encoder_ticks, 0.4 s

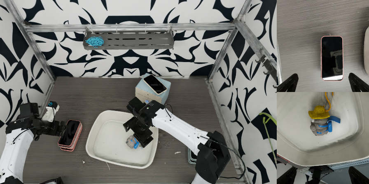R joints 44 97 85 -66 -14 91, 223 -27 160, -5 31 -95, -71 -68 -18, 89. L joints 16 69 56 -50 11 25, 284 359 159, 47 -6 -88, -17 -99 -3, 90. Camera -95 -42 910, 62 -1 -78, -1 -100 0
2553,3156,3015,1294,1885,3085,89,2232,2836,2690,1474,2175,2329,90

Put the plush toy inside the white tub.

2547,3149,3021,1284,1883,3083,90,2232,2836,2690,1474,2175,2329,90
